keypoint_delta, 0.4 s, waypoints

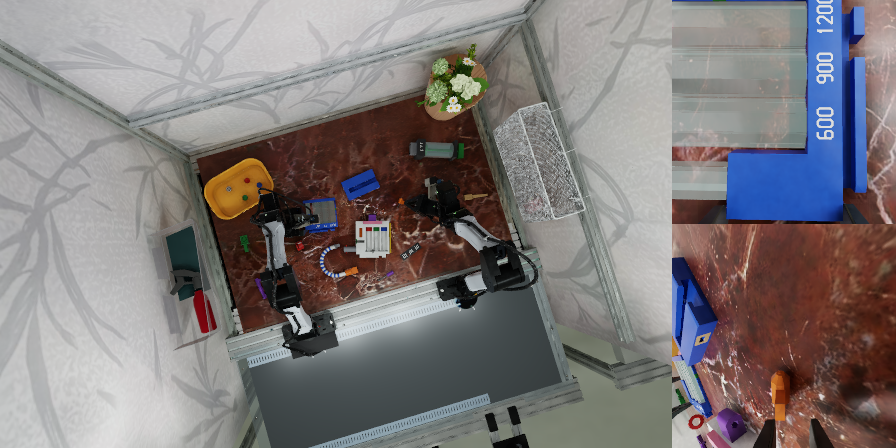R 278 1349 146, -66 72 22, 67 70 -25, 18. L -126 1356 74, 49 87 6, 12 0 -99, 59. Camera 1378, 0 100 5, 100 0 0

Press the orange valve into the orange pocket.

R484510507496494504501501502 L500500500498500511501500488
